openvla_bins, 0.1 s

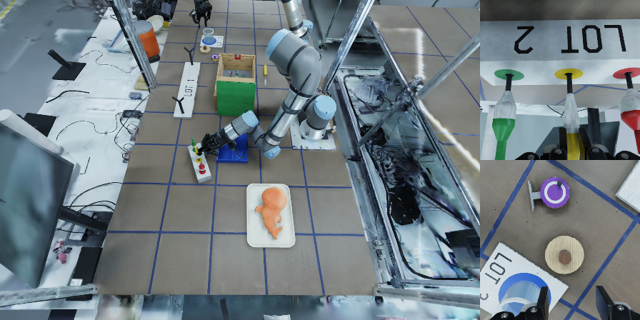R -263 -938 1452, -4 49 87, -83 47 -30, 46. L -200 -39 1030, -83 50 26, 36 83 -44, 15. Camera 1014, 3 -48 -87

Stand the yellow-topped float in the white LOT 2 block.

128 128 128 128 128 128 139 128 128 128 128 128 128 1
